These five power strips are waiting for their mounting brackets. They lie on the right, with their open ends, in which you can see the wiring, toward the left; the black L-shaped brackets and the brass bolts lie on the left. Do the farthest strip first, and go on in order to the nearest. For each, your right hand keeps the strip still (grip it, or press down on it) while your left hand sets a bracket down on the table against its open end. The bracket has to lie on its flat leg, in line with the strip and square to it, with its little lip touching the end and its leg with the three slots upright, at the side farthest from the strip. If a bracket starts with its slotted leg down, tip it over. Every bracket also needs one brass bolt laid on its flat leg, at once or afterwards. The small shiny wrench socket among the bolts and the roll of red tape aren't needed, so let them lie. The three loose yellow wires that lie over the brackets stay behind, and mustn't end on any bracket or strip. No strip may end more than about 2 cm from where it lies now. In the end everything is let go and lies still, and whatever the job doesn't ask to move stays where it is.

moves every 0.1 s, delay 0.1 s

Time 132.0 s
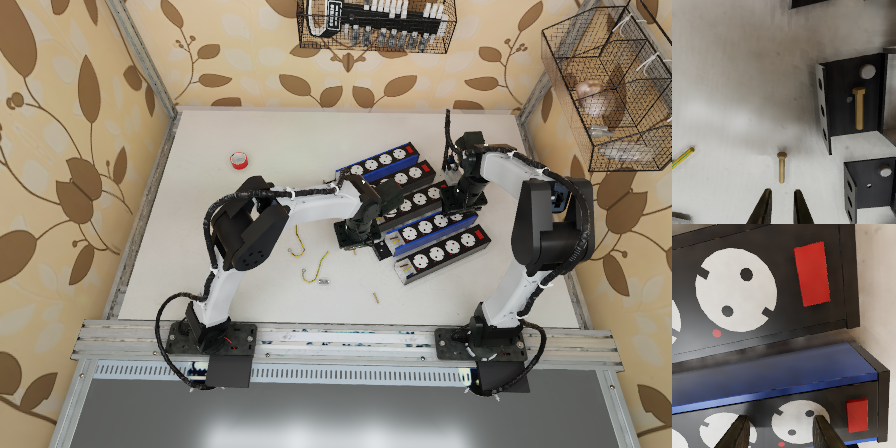C561 R576712378498600509598500520040 L512717356499600509597499524015

R501506497 L499515500
R500506497 L500515501
R500506497 L500515501
R500506497 L500516501
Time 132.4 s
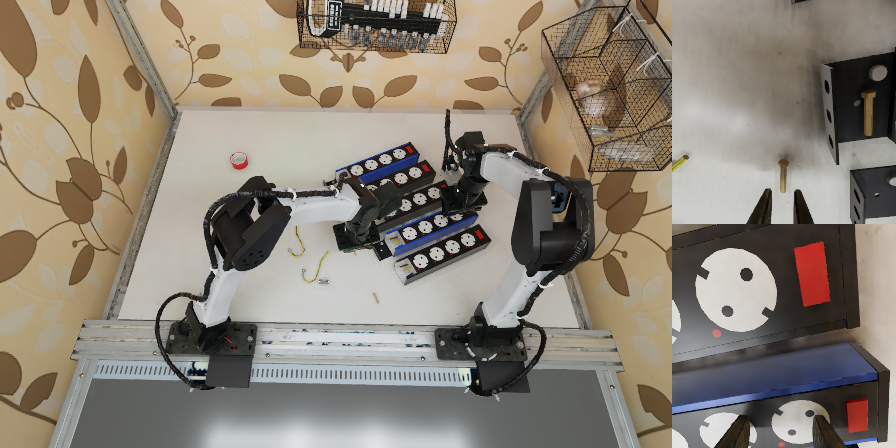C561 R576712378498600509598500520040 L512719356500600509597498524015

R500506497 L499515500
R500506497 L499513500
R500506497 L498511500
R501506497 L498510499
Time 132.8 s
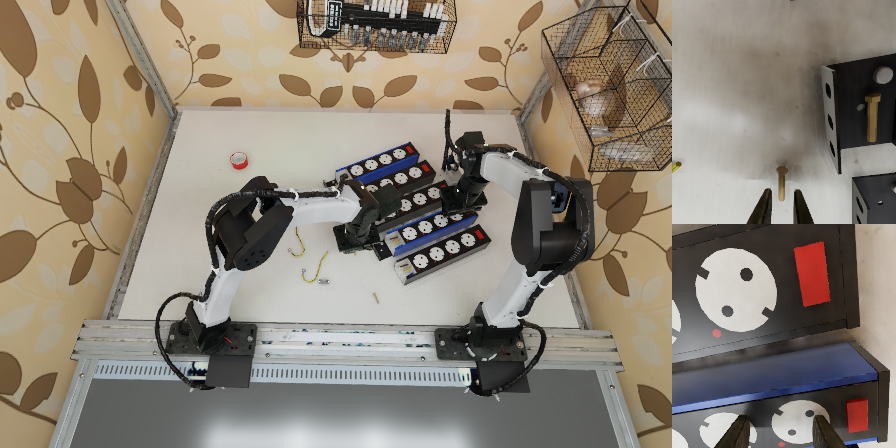C561 R576712378498600509598500520040 L512720356500600509597498524015

R500506497 L497509499
R500506497 L498505499
R500506497
R500506497
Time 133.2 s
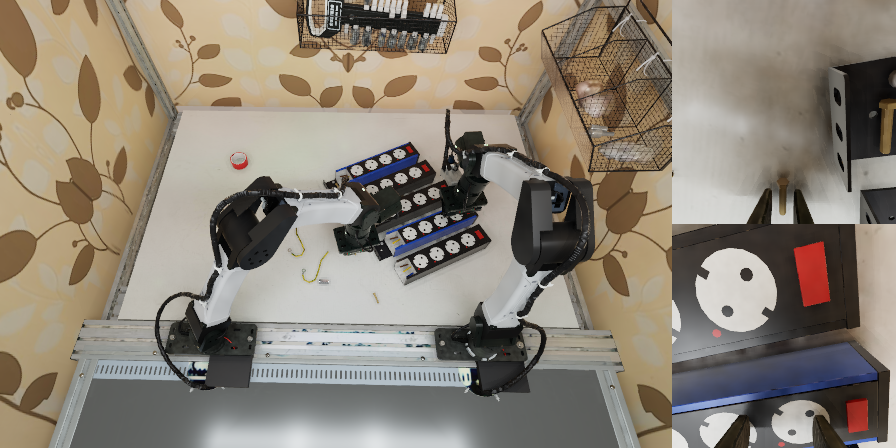C561 R576712378498600509598500520040 L511723356499600508597499524015

R500506497
R500506497
R500506497
R500506497
R501506497
R500506497 L500500501500500500485
R500506497 L500500501500500500485
R500506497
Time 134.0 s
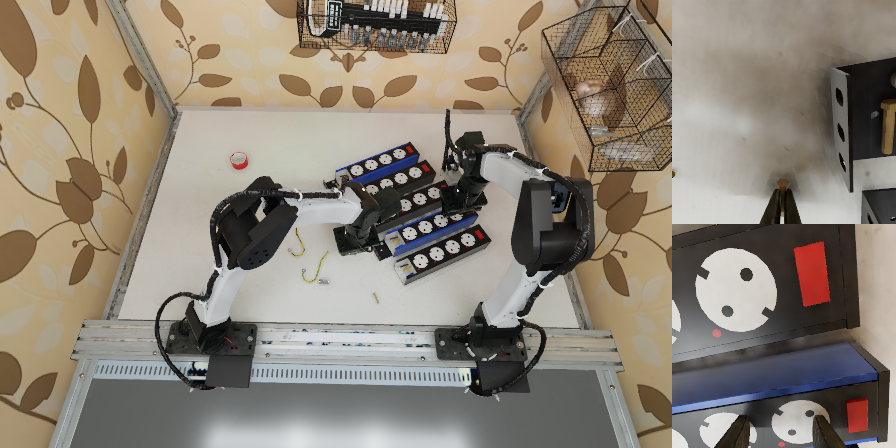C561 R576712378498600509598500520040 L511723356498600508597500524003

R500506497
R500506497
R500506497 L501489501
R500506497 L500478501
R501506497 L514465500501497497497
R500506497 L526456499503494493497
R500506497 L538465498504491490497
